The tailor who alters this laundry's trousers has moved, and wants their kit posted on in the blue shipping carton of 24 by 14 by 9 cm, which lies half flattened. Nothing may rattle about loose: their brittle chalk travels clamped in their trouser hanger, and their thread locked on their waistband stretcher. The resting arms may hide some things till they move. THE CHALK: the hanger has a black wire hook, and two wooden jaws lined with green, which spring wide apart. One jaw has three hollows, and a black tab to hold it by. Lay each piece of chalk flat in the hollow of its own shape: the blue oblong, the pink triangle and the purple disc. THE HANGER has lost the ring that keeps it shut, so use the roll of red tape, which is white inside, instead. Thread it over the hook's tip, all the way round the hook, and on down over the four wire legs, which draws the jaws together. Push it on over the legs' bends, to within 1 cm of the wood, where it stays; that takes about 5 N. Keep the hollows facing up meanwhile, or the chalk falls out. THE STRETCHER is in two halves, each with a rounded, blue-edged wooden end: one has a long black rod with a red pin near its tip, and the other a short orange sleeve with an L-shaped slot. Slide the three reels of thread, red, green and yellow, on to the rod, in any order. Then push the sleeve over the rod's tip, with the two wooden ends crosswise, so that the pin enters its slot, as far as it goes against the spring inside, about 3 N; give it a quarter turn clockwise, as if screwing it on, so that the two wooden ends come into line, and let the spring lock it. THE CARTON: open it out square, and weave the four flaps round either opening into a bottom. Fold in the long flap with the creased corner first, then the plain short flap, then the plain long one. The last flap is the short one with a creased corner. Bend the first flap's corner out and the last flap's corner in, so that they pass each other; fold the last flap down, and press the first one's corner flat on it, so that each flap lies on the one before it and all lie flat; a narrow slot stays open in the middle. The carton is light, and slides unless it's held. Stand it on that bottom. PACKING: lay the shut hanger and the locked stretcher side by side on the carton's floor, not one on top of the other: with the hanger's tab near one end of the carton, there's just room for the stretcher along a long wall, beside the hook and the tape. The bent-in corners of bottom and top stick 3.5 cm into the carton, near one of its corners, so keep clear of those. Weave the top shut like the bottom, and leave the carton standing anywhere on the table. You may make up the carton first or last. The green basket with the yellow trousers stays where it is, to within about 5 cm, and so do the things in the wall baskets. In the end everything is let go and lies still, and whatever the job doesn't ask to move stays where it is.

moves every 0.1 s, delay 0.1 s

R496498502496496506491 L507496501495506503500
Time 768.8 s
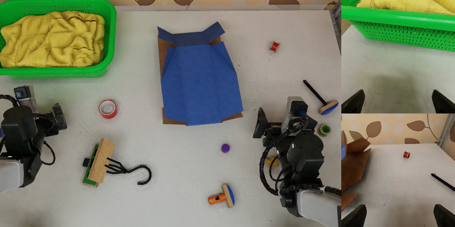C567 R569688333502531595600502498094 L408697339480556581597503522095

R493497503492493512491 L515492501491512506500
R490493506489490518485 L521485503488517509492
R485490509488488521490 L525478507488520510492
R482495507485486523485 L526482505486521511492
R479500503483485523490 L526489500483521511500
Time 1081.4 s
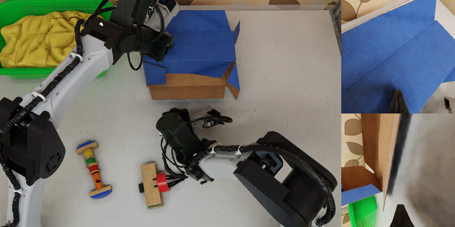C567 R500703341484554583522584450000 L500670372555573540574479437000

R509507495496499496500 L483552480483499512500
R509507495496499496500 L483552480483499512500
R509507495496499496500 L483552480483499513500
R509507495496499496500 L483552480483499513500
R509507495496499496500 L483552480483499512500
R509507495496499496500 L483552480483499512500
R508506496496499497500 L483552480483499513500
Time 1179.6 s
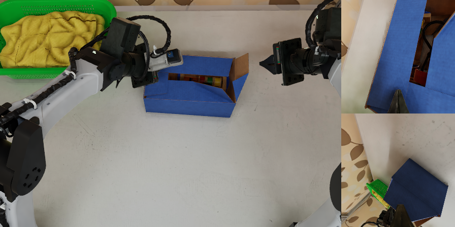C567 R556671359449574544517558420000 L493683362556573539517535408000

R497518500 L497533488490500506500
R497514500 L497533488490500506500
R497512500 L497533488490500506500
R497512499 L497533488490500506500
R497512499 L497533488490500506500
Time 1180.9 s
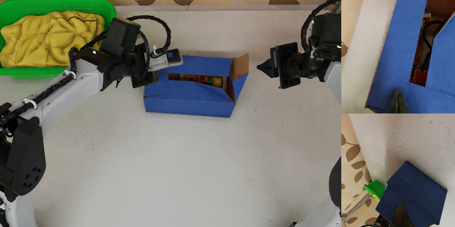C567 R556676359448574542517557420000 L493683362556573539517535408000

L497533488490500506500
L497533488490500506500
L497533488490500506500
L497533488490500506500
R489500498502500499500 L497533488490500506500
R479500496503501498500 L497533488490500506500
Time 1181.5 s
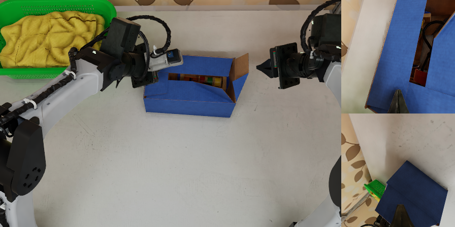C567 R555676359448574543517558420000 L493683362556573539517535408000

R472493498506497494500 L497533488490500506500
R474478503511495490500 L497533488490500506500
R478472509516494487500 L497533488490500506500
R478474510517493486500 L497533488490500506500
R477482511518491485500 L497533488490500506500
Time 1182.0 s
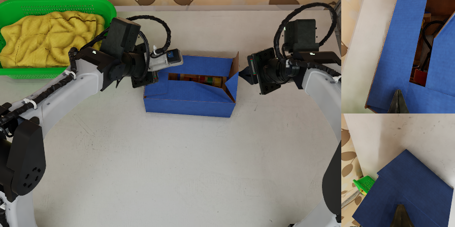C567 R542679357450577540531559425000 L493683362556573539517535408000

R476490511518490485500 L497533488490500506500
R480500510518489485500 L497533488490500506500
R485509508517489485500 L497533488490500506500
R495518507515489485500 L497533488490500506500
R502523508515489484500 L497533488490500506500
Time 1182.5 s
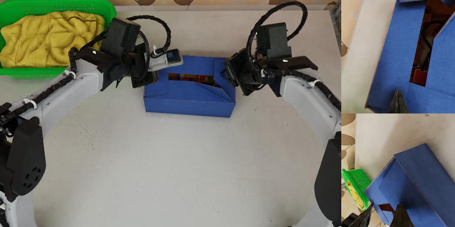C567 R532682358454577544550564441000 L493683362556573539517535408000

R506516509511493488500 L497533488490500506500
R506512507507497491500 L497533488490500506500
R507498501502500493500 L497533488490500506500
R507483498500502494500 L497533488490500506500
R507482497499503494500 L497533488490500506500
